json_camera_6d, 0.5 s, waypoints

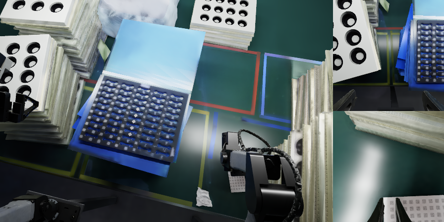R 327 226 884, 58 28 76, 2 93 -36, 19. L -380 -27 532, 12 -11 99, 97 21 -10, 93. Camera 943, 0 -35 -93
{"right": {"position": [0.327, 0.226, 0.884], "rotation": [0.813, -0.221, -0.539, 0.017, 0.934, -0.357], "gripper": 0.019}, "left": {"position": [-0.380, -0.027, 0.532], "rotation": [0.196, -0.972, -0.132, 0.973, 0.209, -0.098], "gripper": 0.093}}

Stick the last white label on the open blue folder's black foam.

{"right": {"position": [0.323, 0.233, 0.892], "rotation": [0.812, -0.249, -0.527, 0.046, 0.929, -0.368], "gripper": 0.020}, "left": {"position": [-0.380, -0.026, 0.532], "rotation": [0.196, -0.972, -0.132, 0.973, 0.210, -0.098], "gripper": 0.093}}
